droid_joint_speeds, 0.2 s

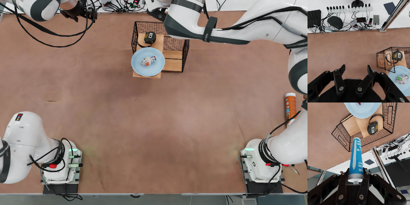R joints 14 31 49 -74 -64 97 -82, 604 -80 428, 60 -26 -75, 49 87 9, 48. L joints 85 17 -110 -119 29 129 -33, 584 352 355, 34 -3 -94, -8 -100 0, 80. Camera -89 22 1038, 35 1 -94, -1 -100 -1

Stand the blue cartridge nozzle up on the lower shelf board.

[-0.21, -0.06, 0.02, -0.37, -0.07, 0.45, -0.30, 0.91, 0.00, 0.00, 0.00, 0.00, 0.00, 0.00, 0.00, 0.10]
